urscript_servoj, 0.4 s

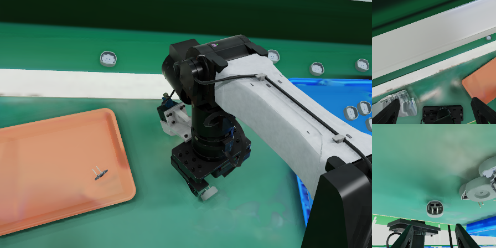R joints 38 112 78 -81 6 -11, 211 -164 54, -26 -33 -91, 77 -64 1, 57. L joints 22 62 90 -92 11 20, 189 353 302, 47 -1 -88, 0 -100 1, 95. Camera 0 1 705, 40 -15 -90, 25 -93 26
servoj([0.6689, 1.9525, 1.3618, -1.4075, 0.1011, -0.1874]) # right
rq_move(103) # right
servoj([0.3854, 1.0871, 1.5729, -1.6035, 0.1876, 0.3426]) # left
rq_move(0) # left

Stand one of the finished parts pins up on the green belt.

servoj([0.6654, 1.9582, 1.3324, -1.4024, 0.1114, -0.2036]) # right
rq_move(101) # right
